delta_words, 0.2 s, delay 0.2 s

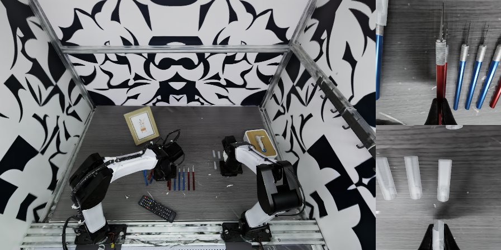R 207 859 372, -2 100 -1, 100 2 2, 10. L -87 848 345, 8 100 3, 100 -8 2, 7. Camera 885, 1 78 63, 100 -1 0

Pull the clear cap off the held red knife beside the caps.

R right 4 down 8 near 3 tipright 1 close 10 L left 16 down 20 near 8 tipnear 2 tipleft 4 close 7
